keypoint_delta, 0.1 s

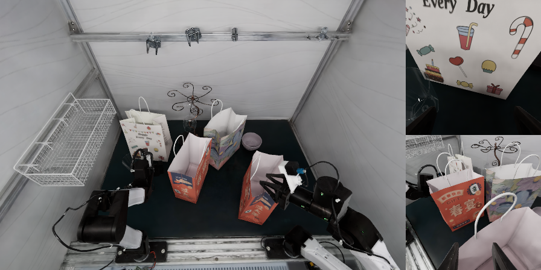R 220 567 284, -69 30 65, 71 10 70, 39. L -264 798 501, -12 44 89, 99 -1 13, 94. Camera 890, 0 76 65, 100 -1 0

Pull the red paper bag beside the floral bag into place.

R480503522507489513497487500 L500500500
